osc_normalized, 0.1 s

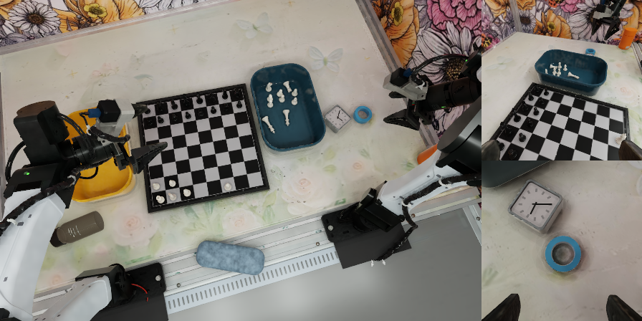R 240 -451 83, 32 48 -81, 82 -57 -1, 71. L 282 121 219, 24 -93 -29, -97 -26 2, 91. Camera -3 14 792, 28 -8 -96, -27 -96 0

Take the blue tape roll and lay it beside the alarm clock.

[0.000, 0.000, 0.000, 0.000, 0.000, 0.000, -0.56, 0.000, 0.000, 0.000, 0.001, -0.004, 0.002, -1.00]
